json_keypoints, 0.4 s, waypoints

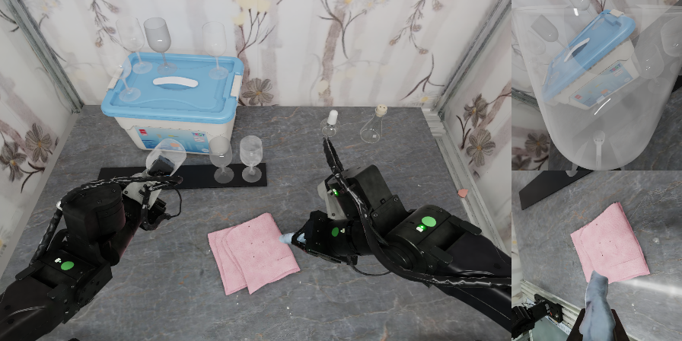R 227 -79 162, 27 54 -80, -5 -82 -57, 21. L 337 215 204, 94 -8 -34, -28 -75 -60, 6. Camera -6 -2 712, 58 2 -81, 2 -100 -1
{"right": {"points": [194.6, -143.8, 257.5, 227.5, -62.6, 173.1, 225.7, -96.1, 149.9]}, "left": {"points": [224.6, 225.1, 244.7, 333.3, 205.3, 196.0, 340.8, 225.2, 211.9]}}

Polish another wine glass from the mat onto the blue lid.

{"right": {"points": [148.1, -156.5, 278.3, 205.8, -65.1, 225.1, 208.9, -78.0, 210.1]}, "left": {"points": [344.9, 258.3, 289.1, 460.9, 234.8, 266.8, 463.7, 254.4, 269.5]}}
